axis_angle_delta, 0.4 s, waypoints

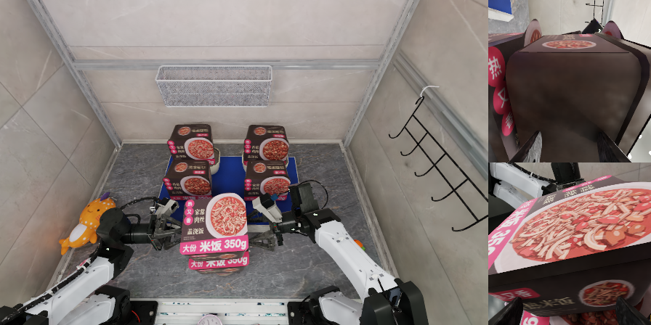R 179 -81 226, -14 97 -20, 95 8 -30, 82. L 173 102 227, 3 -100 0, 7 0 100, 49. Camera -110 -73 875, 64 1 -77, 1 -100 0

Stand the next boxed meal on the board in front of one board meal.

right position: 0.9 -0.4 6.2; rotation: 0.29 -0.96 0.03 18.4; gripper: 8.3
left position: 1.2 -1.3 4.6; rotation: -0.01 -1.00 -0.10 15.4; gripper: 4.9
